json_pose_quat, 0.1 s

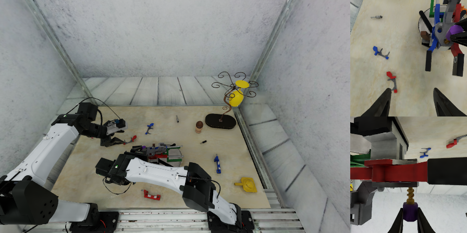R 260 94 193, 85 -17 -50, 19 98 0, 19. L 317 203 218, 26 -59 -77, -96 -24 -14, 54. Camera -55 -55 792, 66 -1 -75, -1 -100 0
{"right": {"position": [0.260, 0.094, 0.193], "rotation": [0.498, 0.083, 0.862, -0.050], "gripper": 0.019}, "left": {"position": [0.317, 0.203, 0.218], "rotation": [0.153, 0.727, -0.596, 0.304], "gripper": 0.054}}

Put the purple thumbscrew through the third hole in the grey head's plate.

{"right": {"position": [0.260, 0.094, 0.186], "rotation": [0.498, 0.089, 0.861, -0.049], "gripper": 0.000}, "left": {"rotation": [0.153, 0.727, -0.597, 0.304], "gripper": 0.055}}
